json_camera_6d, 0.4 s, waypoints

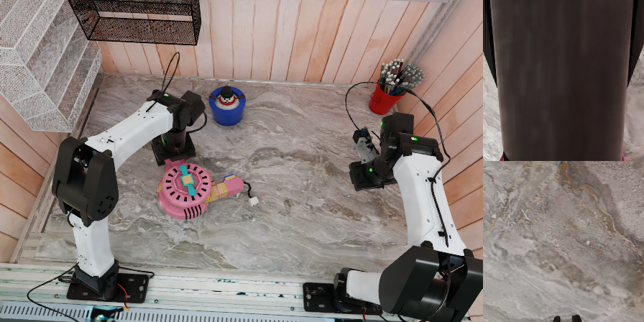R 308 54 782, -6 30 95, 99 -13 10, 7. L -200 -1 874, -21 47 86, 90 -26 36, 60. Camera 853, 2 -50 -86
{"right": {"position": [0.308, 0.054, 0.782], "rotation": [-0.156, -0.945, 0.288, 0.986, -0.132, 0.099], "gripper": 0.007}, "left": {"position": [-0.200, -0.001, 0.874], "rotation": [-0.390, -0.846, 0.363, 0.897, -0.260, 0.357], "gripper": 0.060}}

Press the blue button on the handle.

{"right": {"position": [0.307, 0.056, 0.781], "rotation": [-0.156, -0.943, 0.294, 0.986, -0.131, 0.101], "gripper": 0.007}, "left": {"position": [-0.220, 0.019, 0.865], "rotation": [-0.345, -0.824, 0.449, 0.882, -0.121, 0.456], "gripper": 0.047}}
